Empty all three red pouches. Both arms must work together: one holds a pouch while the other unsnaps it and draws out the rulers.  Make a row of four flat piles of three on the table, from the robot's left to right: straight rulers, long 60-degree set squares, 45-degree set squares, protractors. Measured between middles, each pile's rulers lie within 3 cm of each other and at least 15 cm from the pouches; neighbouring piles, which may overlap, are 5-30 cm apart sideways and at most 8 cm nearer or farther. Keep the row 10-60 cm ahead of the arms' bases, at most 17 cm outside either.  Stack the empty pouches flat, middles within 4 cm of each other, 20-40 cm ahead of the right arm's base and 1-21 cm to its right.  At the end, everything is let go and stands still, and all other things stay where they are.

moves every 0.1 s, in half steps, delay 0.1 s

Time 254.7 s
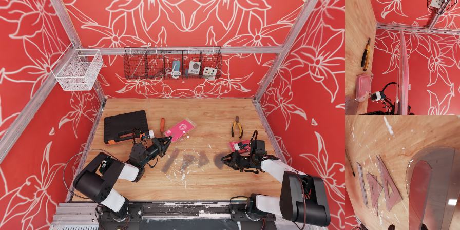C550 R564707342429562533556578472022 L496678360577499563494400505009

R514496495498502503500
R534488515496518505500
R528466543505536506500
R508446563512546507500
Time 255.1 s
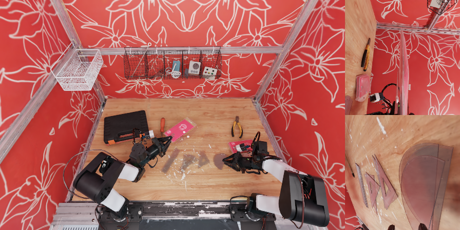C550 R567707341430562535553578467022 L496678360577499563494400505009

R446424565523544510500 L498504499500500503500
R400416557526542515500 L500508500502500507500
R376410549523542522500 L497510500511498516500
R382400554521550528500 L497510500516498525500
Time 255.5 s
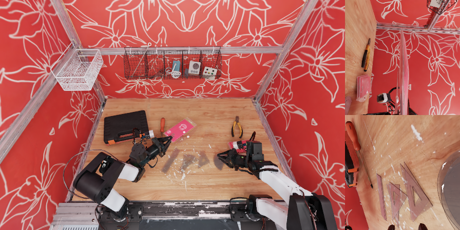C550 R552698344432556547546583469022 L496678360577499563496400503009

R403372562526554532500 L497500500524498528500
R416348562529556534500 L497486498530498530500
R428316563535552536500 L498482499529498524500
R431298556538544539500 L498486499523498520500
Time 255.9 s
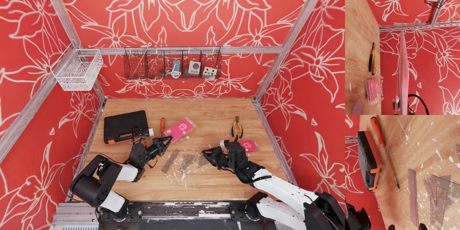C550 R533685346434546559535589470022 L496675360577499563508401489009

R452334544532534534500 L496498502512498514500
R470378533522526527500 L496504502506498509500
R491428526514522518500 L499504502
R498448519510516513500
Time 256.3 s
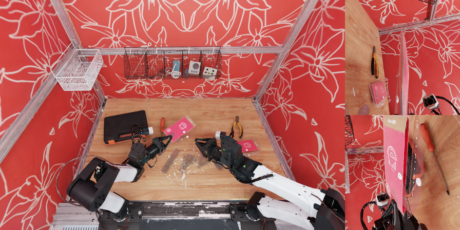C550 R526668350436533569523595477022 L496675360577499563513402483009

R502452517512512511500
R501452516512510511500
R499452514512508511500
R499452514512508511500
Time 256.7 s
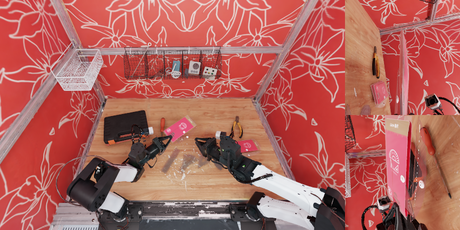C550 R526667351437532571522595476022 L496675360577500564514402483009

R497458510512506511500
R498470506508504509500
R498484503504502505500
R499492502
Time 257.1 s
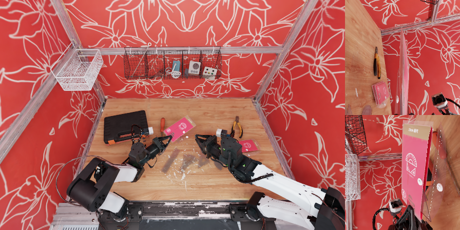C550 R526663352438526574517596480022 L496675360577500564514402484009

R500496500
hold
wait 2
R487472510515504514500
R476442519530508530500
